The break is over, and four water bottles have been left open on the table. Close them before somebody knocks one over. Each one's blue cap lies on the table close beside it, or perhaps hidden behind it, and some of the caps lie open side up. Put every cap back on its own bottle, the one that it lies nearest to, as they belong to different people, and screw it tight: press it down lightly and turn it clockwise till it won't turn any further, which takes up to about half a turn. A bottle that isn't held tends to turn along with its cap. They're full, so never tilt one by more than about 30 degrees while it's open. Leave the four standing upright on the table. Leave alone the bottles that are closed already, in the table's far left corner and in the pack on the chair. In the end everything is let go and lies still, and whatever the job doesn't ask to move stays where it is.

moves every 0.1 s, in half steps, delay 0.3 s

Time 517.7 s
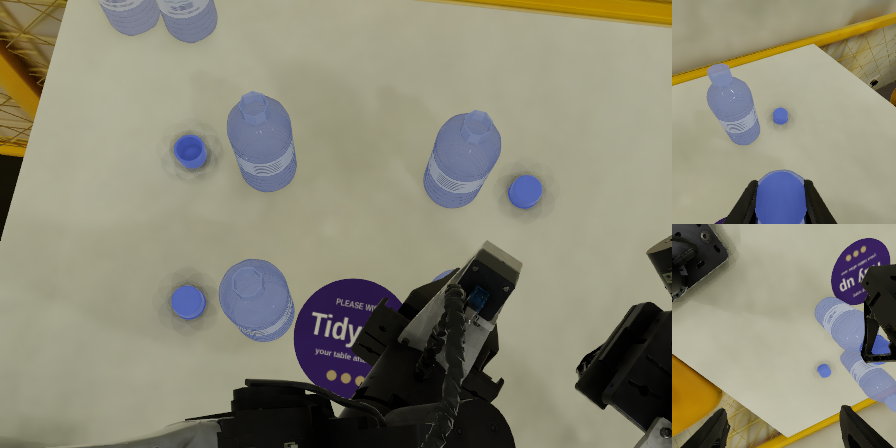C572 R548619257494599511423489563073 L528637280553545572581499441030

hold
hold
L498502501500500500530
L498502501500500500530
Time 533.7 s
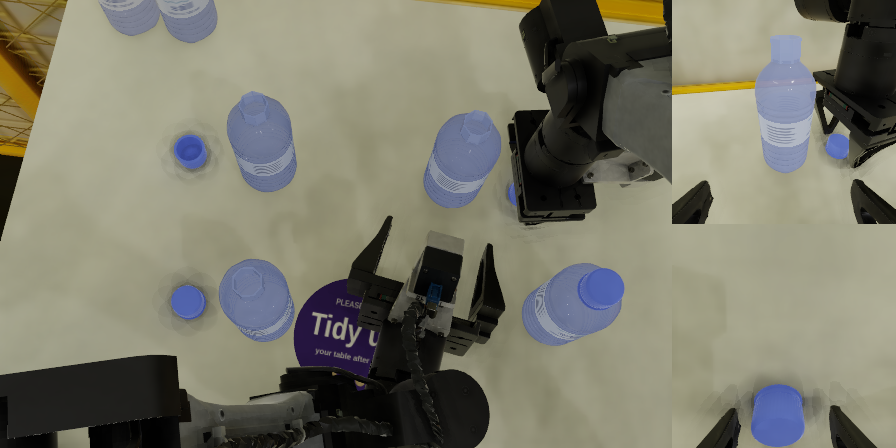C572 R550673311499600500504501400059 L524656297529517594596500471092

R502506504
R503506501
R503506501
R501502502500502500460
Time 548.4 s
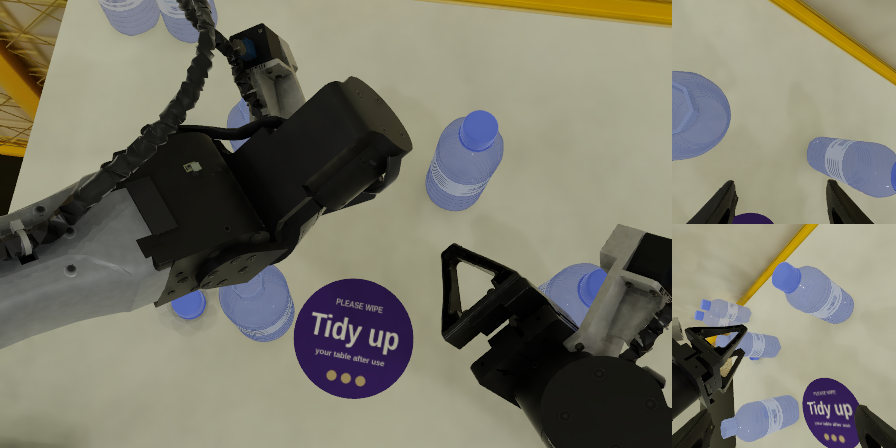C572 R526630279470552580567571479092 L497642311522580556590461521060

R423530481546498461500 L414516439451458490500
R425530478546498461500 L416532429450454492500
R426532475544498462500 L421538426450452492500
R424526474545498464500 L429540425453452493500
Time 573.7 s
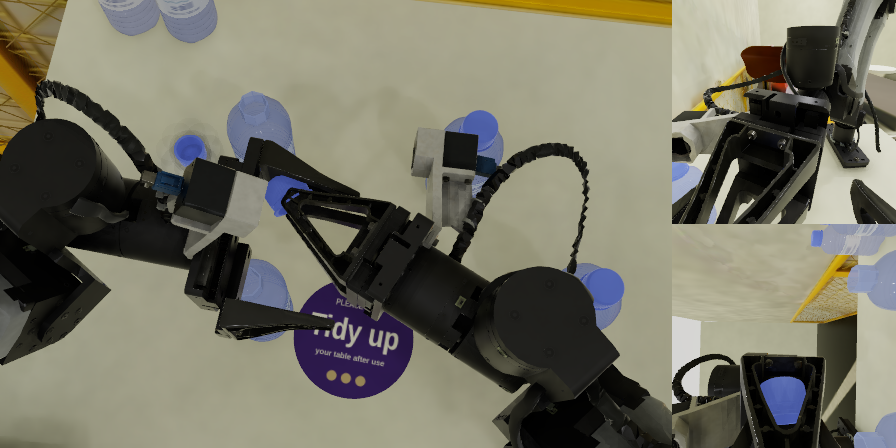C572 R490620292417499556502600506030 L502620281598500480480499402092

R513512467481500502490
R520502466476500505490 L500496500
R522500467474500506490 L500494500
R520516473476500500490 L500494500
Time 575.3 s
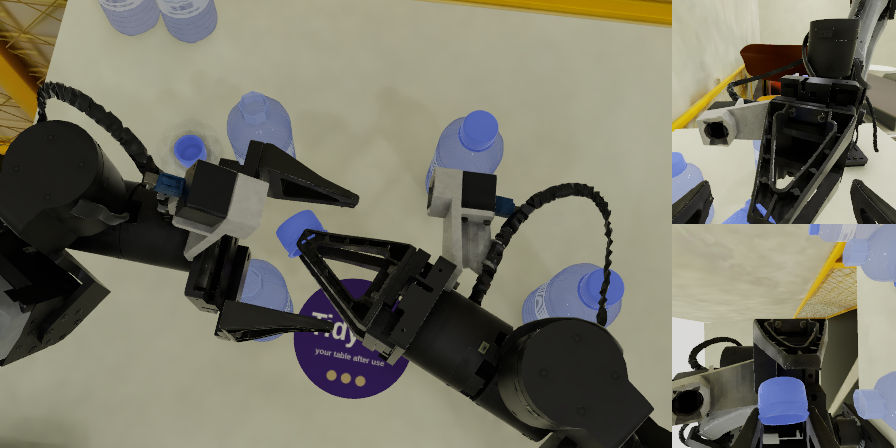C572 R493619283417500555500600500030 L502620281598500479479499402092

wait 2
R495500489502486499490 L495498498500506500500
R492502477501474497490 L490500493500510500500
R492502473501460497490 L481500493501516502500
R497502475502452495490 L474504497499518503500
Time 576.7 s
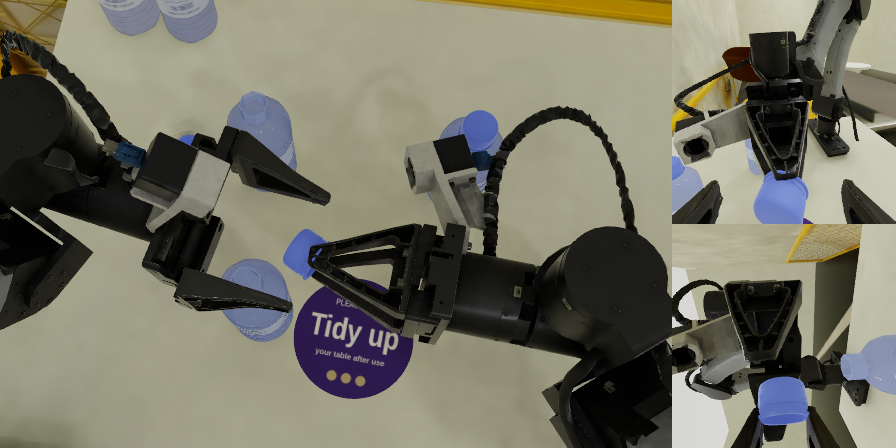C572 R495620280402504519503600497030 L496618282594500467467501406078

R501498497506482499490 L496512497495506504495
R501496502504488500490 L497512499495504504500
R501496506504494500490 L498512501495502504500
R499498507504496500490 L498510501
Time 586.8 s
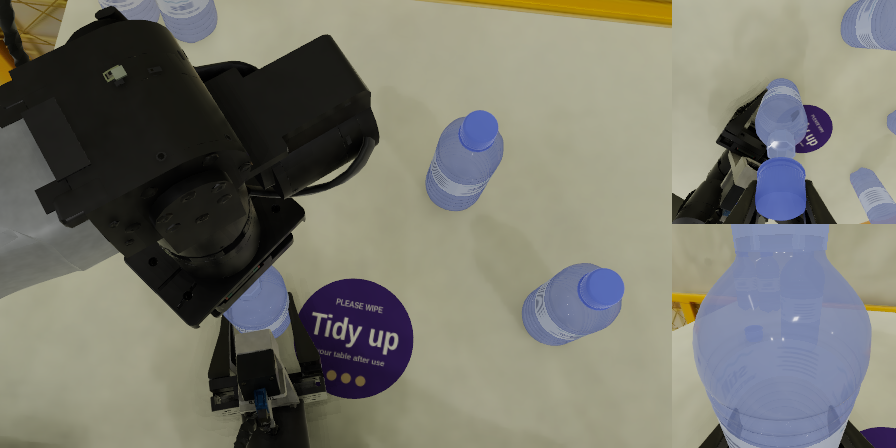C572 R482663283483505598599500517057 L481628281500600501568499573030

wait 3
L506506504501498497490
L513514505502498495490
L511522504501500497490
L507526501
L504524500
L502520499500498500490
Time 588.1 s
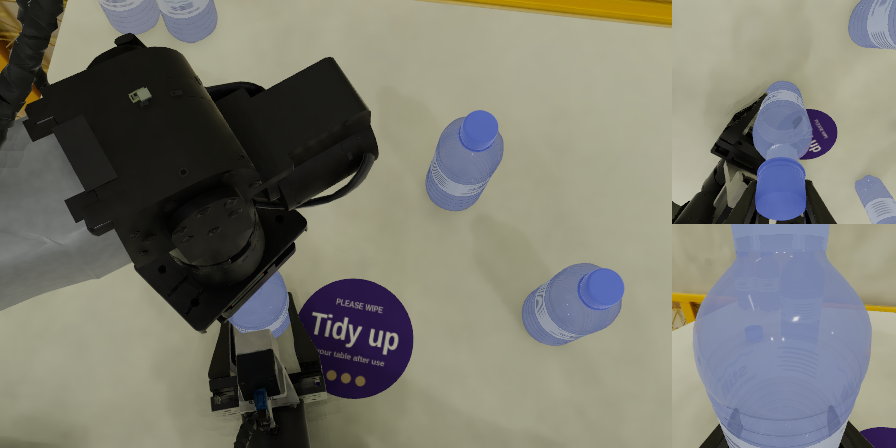C572 R482663283483505598599500517057 L482634281500600500568500573030

L504524505
L502528504
L496532502500500504490
L492534497497500508490
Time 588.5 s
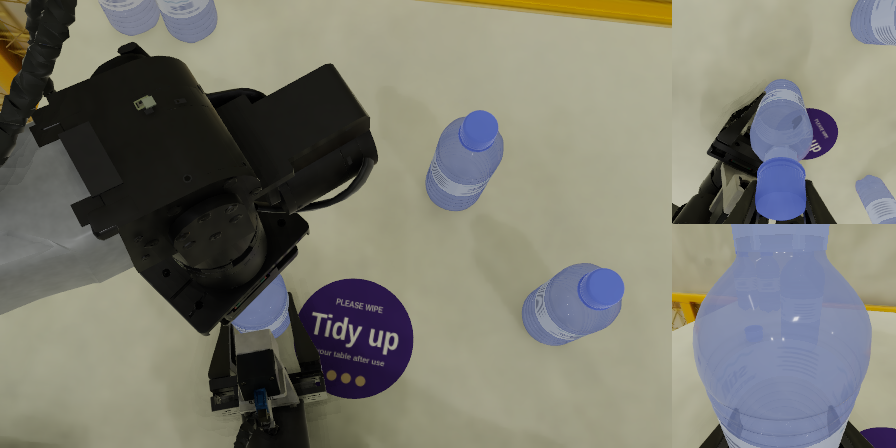C572 R482663283483505598599500517057 L482636280501600499568500573030

L489538496495502513490
L487542495495506513490
L487544495494522516507
L486546493492538517500
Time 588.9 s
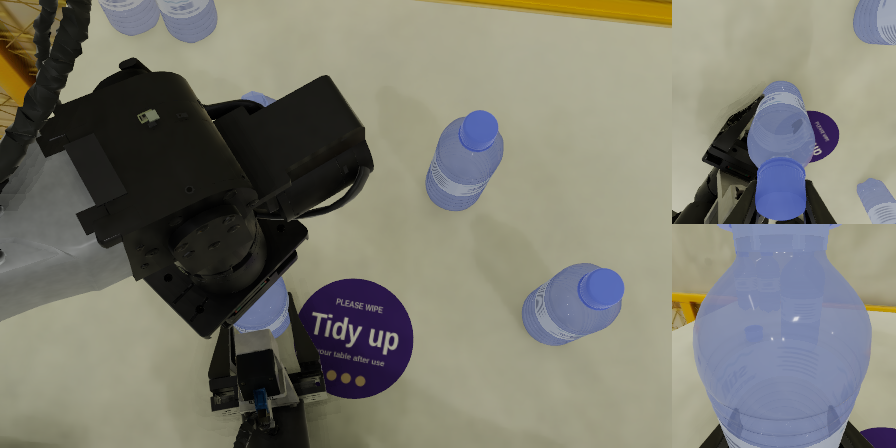C572 R482663283483505598599500517057 L482638280502600500568498573030

L484548494492562517500
L484548494491582518500
L483548492492608517500
L483548492492626517500
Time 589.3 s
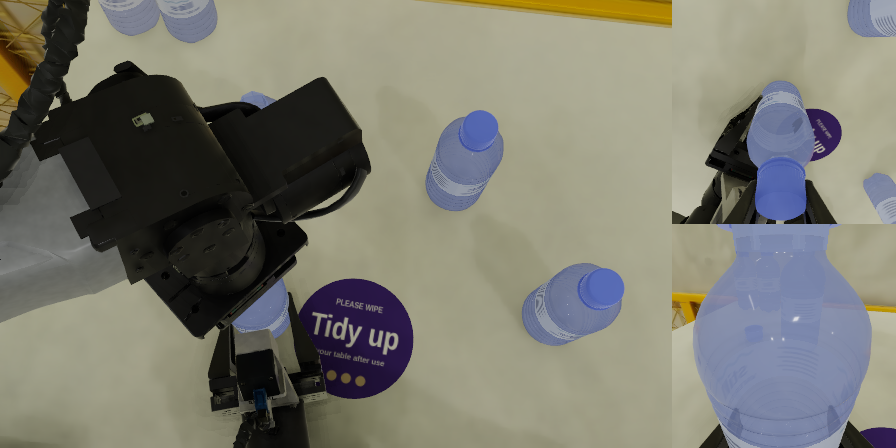C572 R482663283483505598599500517057 L482638280503600500575498566030

L481548493492644515500
L481548493492656515500
L481548493490666516500
L481544493490670516500
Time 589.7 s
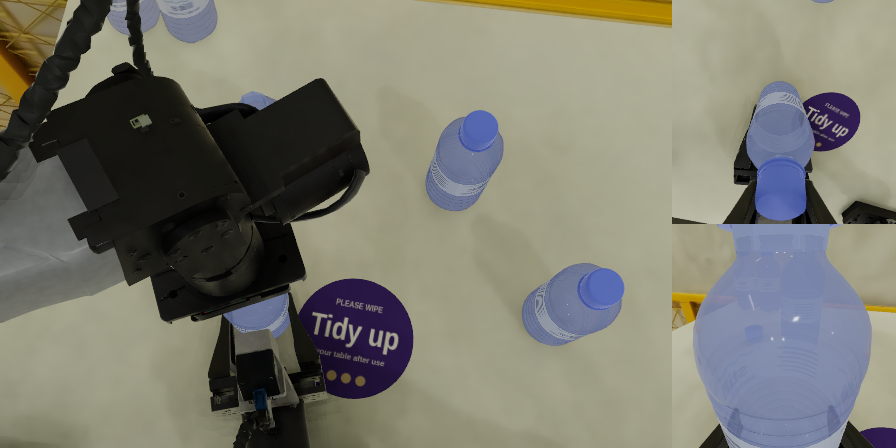C572 R482663283483505598599500517057 L481638280503600501597497523030

L482540495490672516500
L482536495489674514500
L482534495491674513500
L485532496490676511500
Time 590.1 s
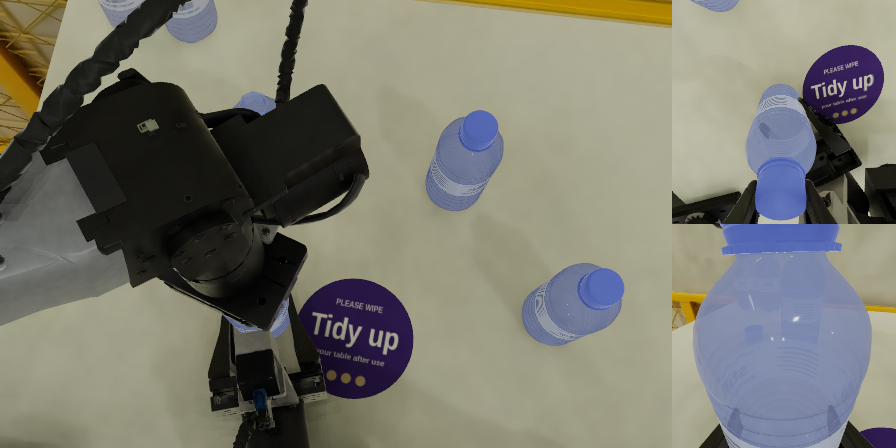C572 R481663283483505598598500517057 L481640281502600500585498448030

L488526497492676511500
L491518500495676509500
L494514501497676508500
L495512503499678507500
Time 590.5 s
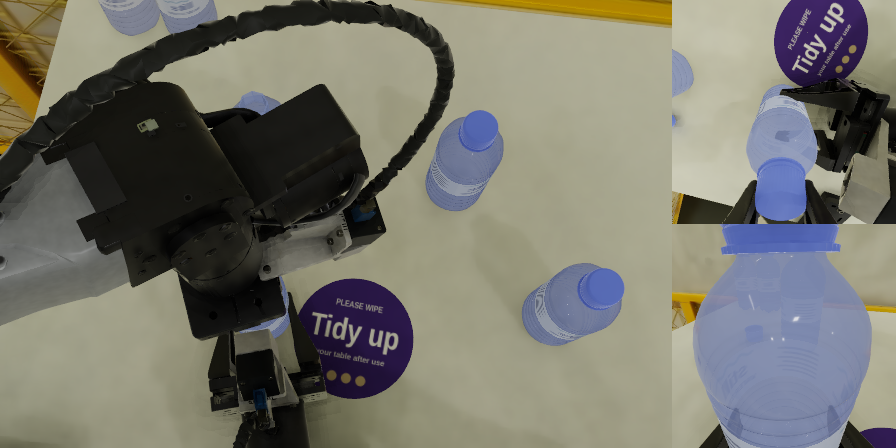C572 R481663283483505598598500517057 L480640281502600500519500402030

R498500501500498500508 L496510502499672507490
L497508504499664507490
L498508501499636507490
R494500496 L496506500500614509490
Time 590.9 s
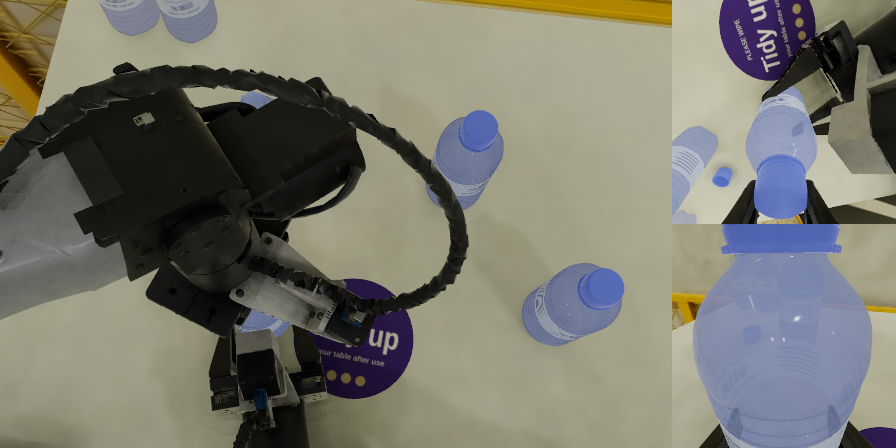C572 R482663283484505599599500516057 L481640282502600500447501415031

R491500495 L492504502500582509490
R492502497499494503500 L492502502502558508490
R495502498499496503490 L488500499501540511530
R496500497 L488496497499526512530
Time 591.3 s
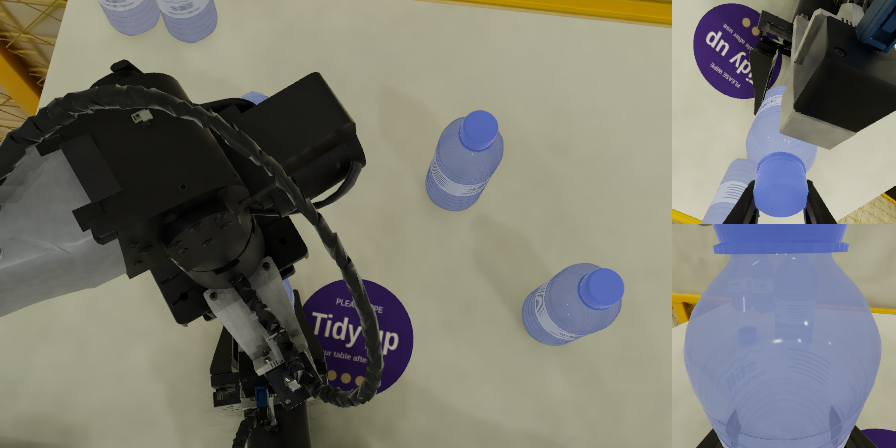C572 R483663283486505599599498514059 L482639282504600499411503454030

L487484495496516511520
R506500499 L492470497497508508500
R509500500 L504452503499504503500
R509500500501506497460 L509444505500502500500
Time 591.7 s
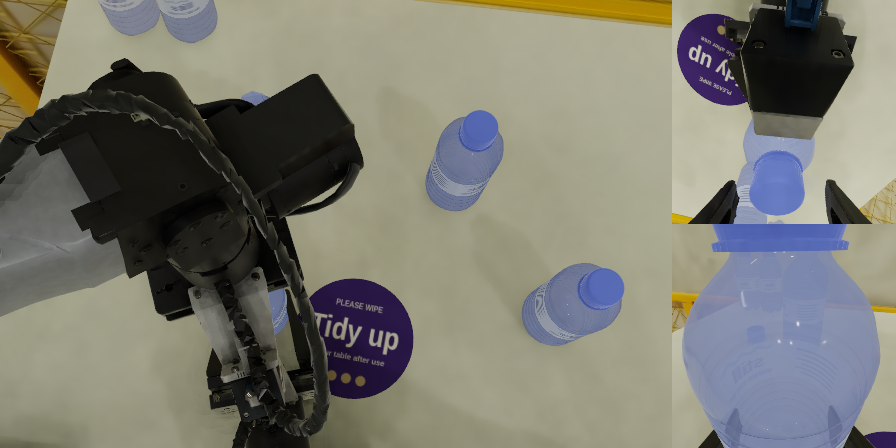C572 R481663283481505598598500519057 L480639282500600500404500471059

R509500500 L508462503
R507500501 L502488499498502505500
R506500499 L496508497495502509500
R507500501 L499510498494502507500
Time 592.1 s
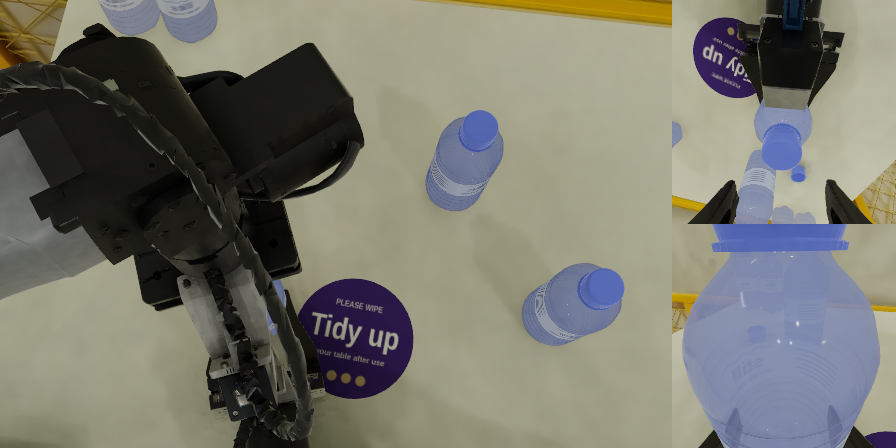C572 R481663283481505598598501519057 L481630283503600501404503473059

R507500501 L503510501496502506500
R504500500 L505510502
L505506502
L505500502
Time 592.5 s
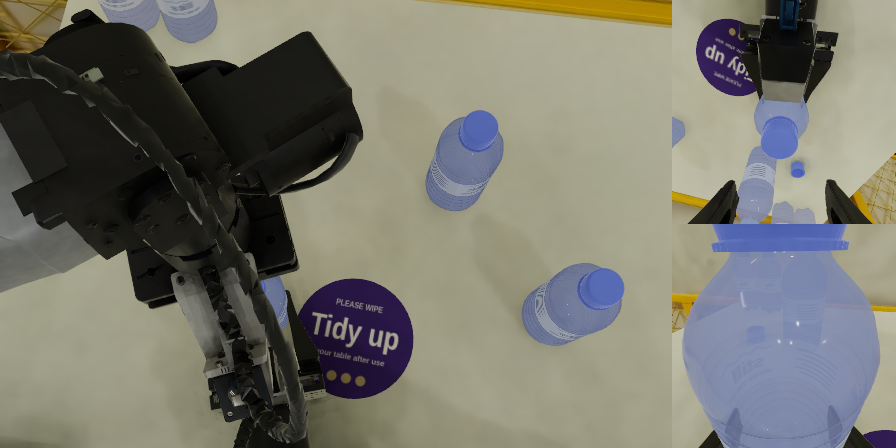C572 R481663283482505598598501518057 L480629283501600501404501474059

L503496501
hold
hold
hold
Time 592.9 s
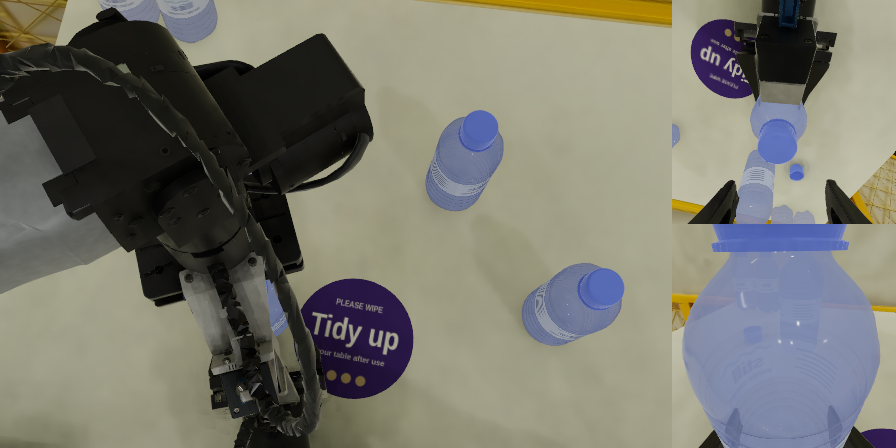C572 R482663283483505598599500517057 L481630283500600500403499474059

hold
R500504500499500498537 L495504509500472500500
R503506501499500498537 L491504518500444500500
R505496496496500497531 L482508528498418501500
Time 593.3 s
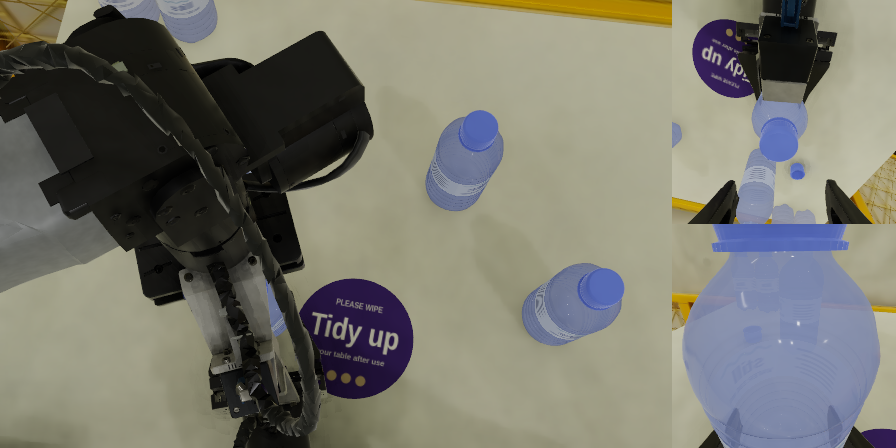C572 R482663283483505598599500517057 L481630283500600500403500474059

R506488489 L477512535498402501500
R510482473494502496500 L473516541498390501500
R508472461492502502500 L470520540498386501500
R501470442489498505500 L471524542496380502500
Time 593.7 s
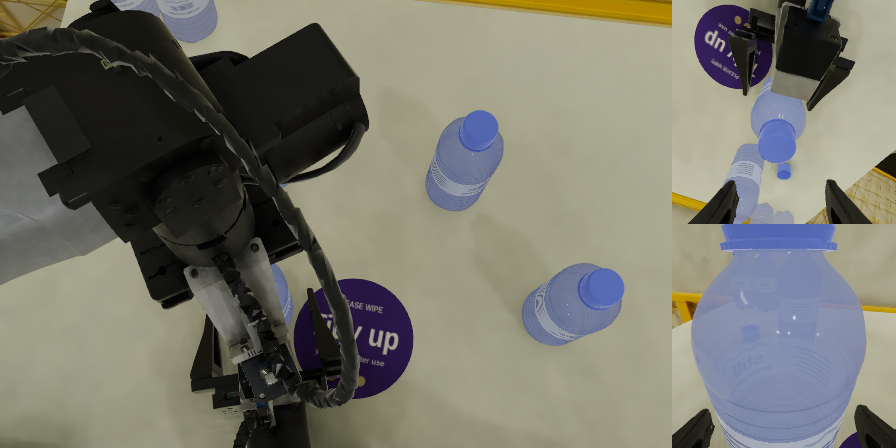C572 R483664283484506599599498516092 L480630285499600499411499454059

R501478427486492504500 L471530542496378502500
R503474437480484509488 L474532543496374502500
R508466452475478514488 L475532541498374501500
R511454477468474522492 L476532542498372501500
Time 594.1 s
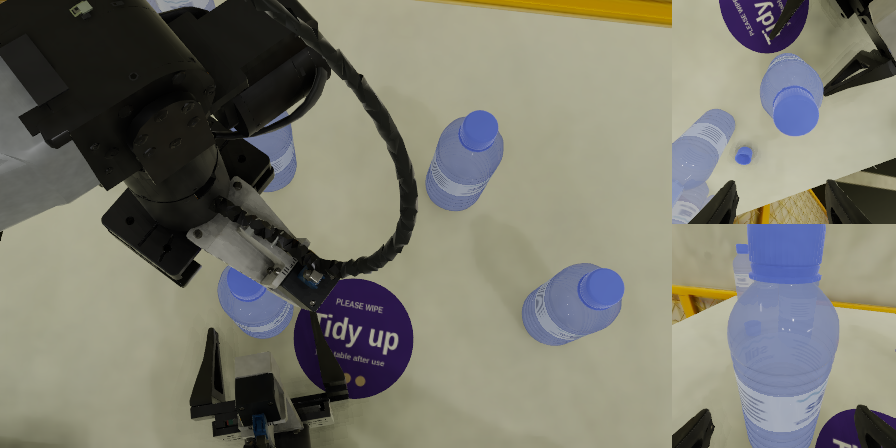C572 R483660275483509598598497517092 L475632291499600498447498415059

R507448488463468529500 L476532542499372498500
R504446494456462534500 L478532543499372498500
R504446500453458537500 L478534543499372498500
R501444502452456540500 L481534544498372496500
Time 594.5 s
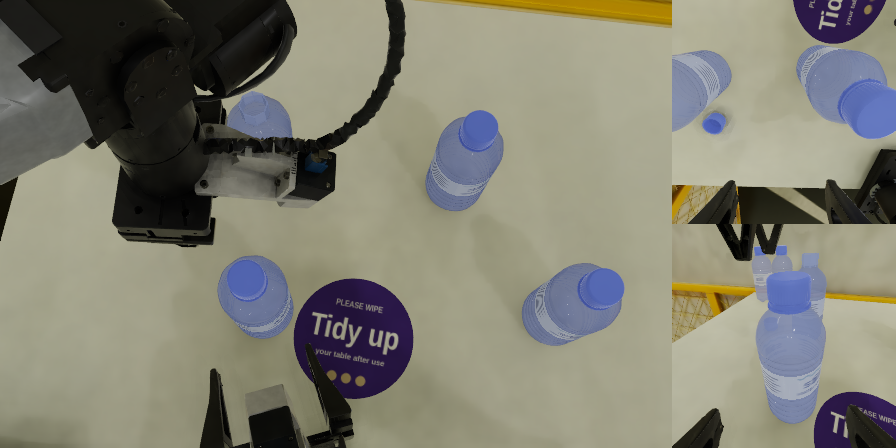C572 R484652267471517594596507528081 L470635297498600497503497400059

R496444500451452541500 L480534542498372496500
R490442498450450543500 L480534542498372496500
R488440497451448545500 L480534542500372496500
R482438500450448550500 L480536542500370496500
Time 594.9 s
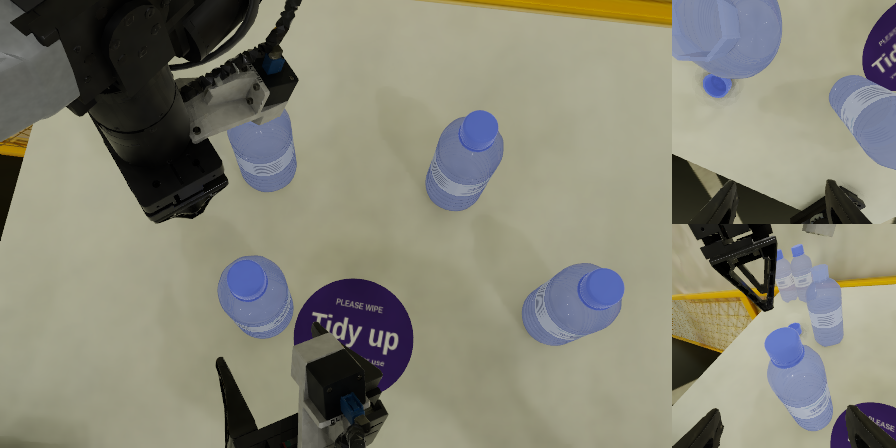C572 R486639270452524584586533539080 L466639304499600496559498419059

R472430502452446553500 L479536545499370498500
R461424512451446556500 L482536546501372497500
R451414518453446560500 L482538546501372497500
R445422528451446561500 L484536545501372497500
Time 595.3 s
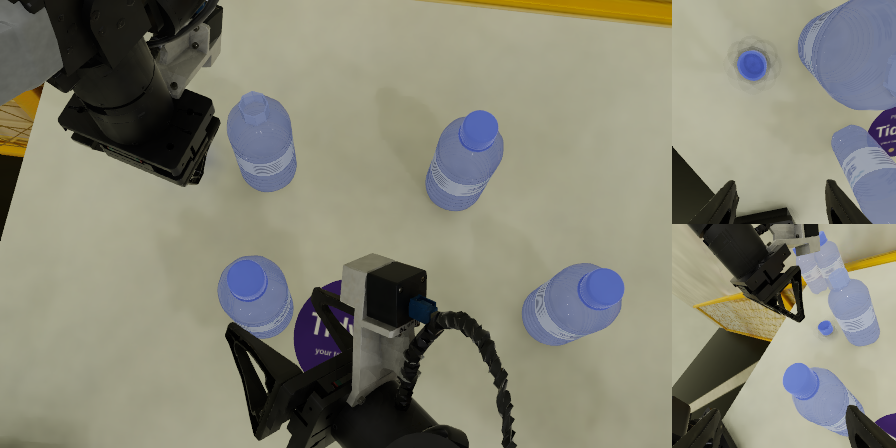C572 R488629275433527569568560542080 L462643309501600496594497467059

R440438532449444557500 L485536543501372497500
R443446538449446557500 L488540541500376500500
R444440540452446558500 L494540538501378502500
R449436542457450553500 L502540537502386504500
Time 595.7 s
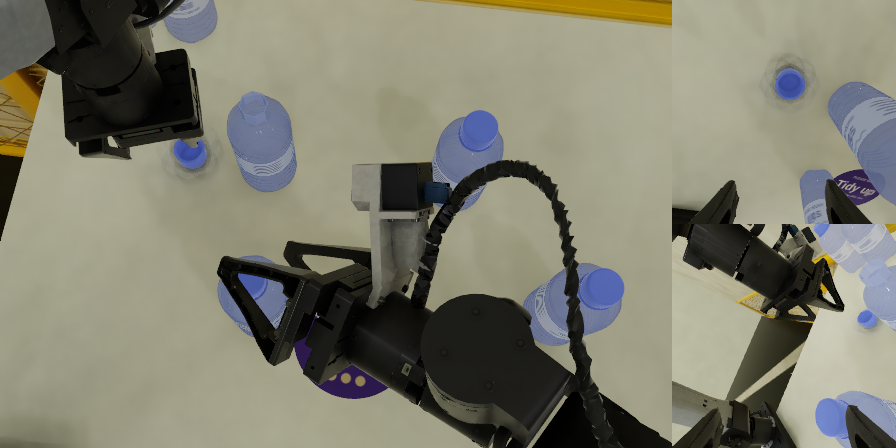C572 R484622284417522551543584534080 L460647315503600497597497525059

R452438543459452550500 L506538537503392505500
R461444538467460542500 L510530535505408506500
R465456534472466535500 L510522535507424506500
R480460514483474526500 L506510526509448505500
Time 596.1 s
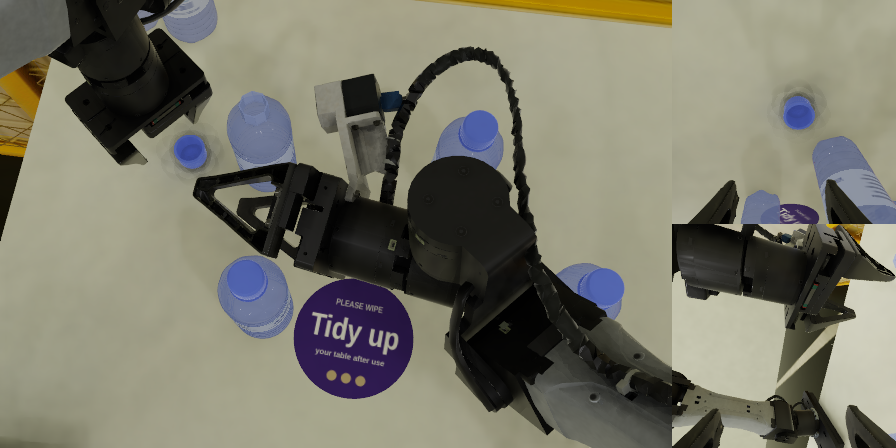C572 R476623295406514531519597513080 L460653319503600497570500572059

R491458500493482519500 L502504519508468503500
R498458492501486513500 L498502514506480504500
R500460496505490511500 L495502513506488504500
R501464497504492509500 L494502511505490502500
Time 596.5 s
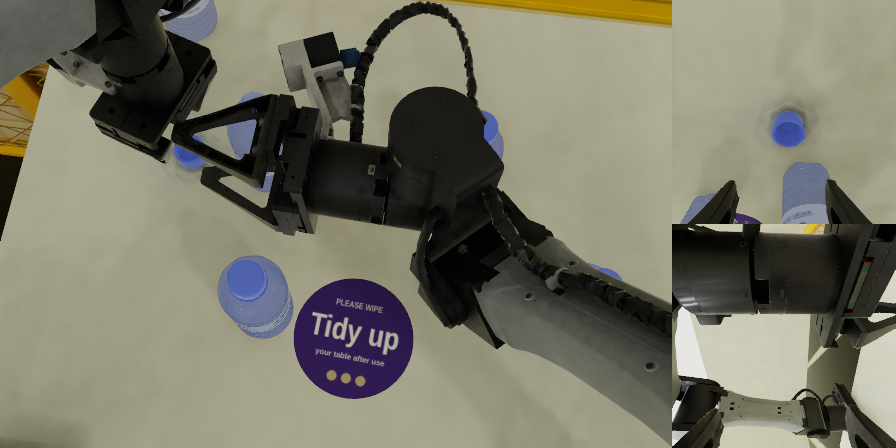C572 R471622301402505518505600499080 L462657322502600498543501590059

R502466499504494509500 L496502511504492503500
R503472501505496506500 L495502509504494503500
R503482501 L495502504
R500490500 L497500504
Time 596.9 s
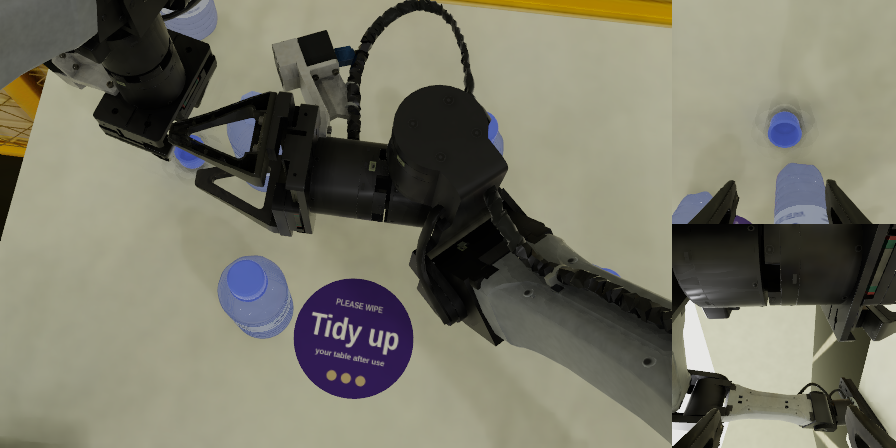C572 R471620301401502515502600498080 L462657323501600499538500592059

R500496500
hold
hold
hold
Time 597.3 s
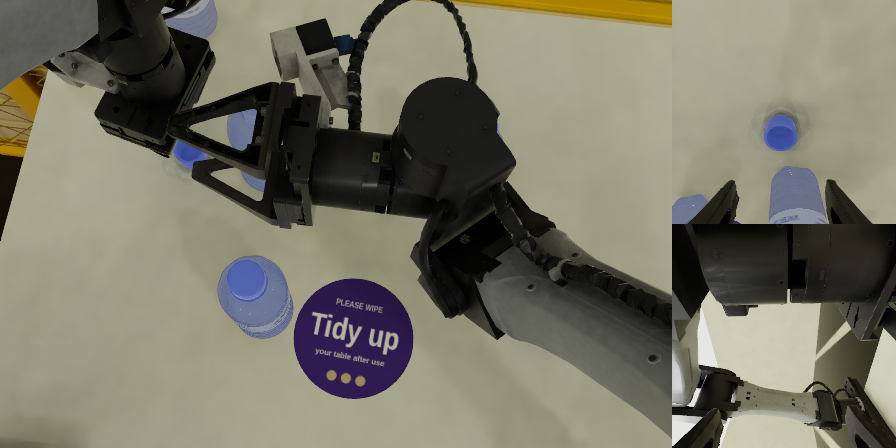C572 R471617301401500514499600500080 L461657324500600501536499593059

L502516504502500499500
L507532510505502497500
L505556506
L502574499500500500500
L497576495496500502500
L500568496
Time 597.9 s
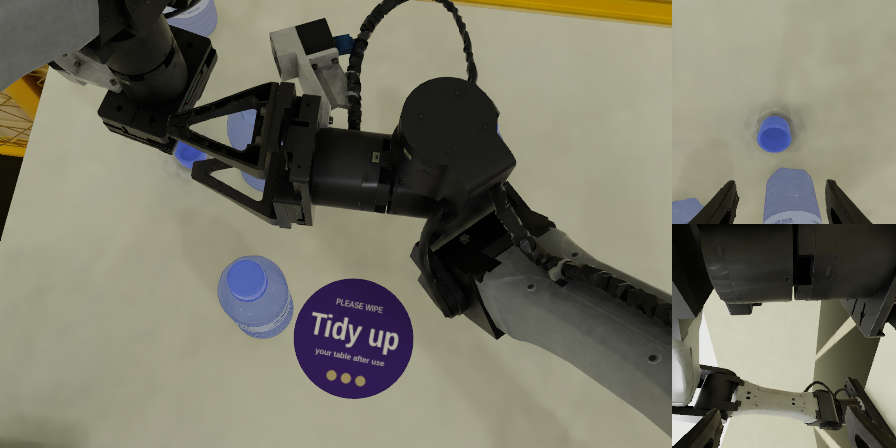C572 R471617301401499513499600500080 L462658325501600503536497593059

L500550496
L500538496500502500500
L500524496
L500516496
